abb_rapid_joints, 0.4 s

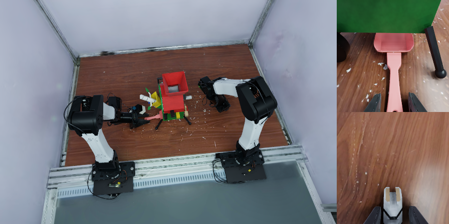R joints 22 105 58 -51 32 97, 283 -287 15, 8 -54 -84, -96 -26 8, 31. L joints -4 106 33 -1 63 72, 253 139 12, 8 -90 -42, -100 -8 -1, 30. Camera -199 45 936, 46 -2 -89, -9 -100 -2
T_ROB_R: MoveAbsJ [21.7,105.2,58.1,-50.6,32.2,96.9], vmax, fine, tool0;
T_ROB_R: g_MoveTo 31.1;
T_ROB_L: MoveAbsJ [-3.6,106.1,33.1,-0.5,63.1,71.8], vmax, fine, tool0;
T_ROB_L: g_MoveTo 30.4;

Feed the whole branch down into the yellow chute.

T_ROB_R: MoveAbsJ [22.0,101.0,60.2,-55.2,32.1,92.7], vmax, fine, tool0;
T_ROB_R: g_MoveTo 31.9;
T_ROB_L: MoveAbsJ [4.8,100.6,37.1,-24.1,62.8,87.5], vmax, fine, tool0;
T_ROB_L: g_MoveTo 29.5;
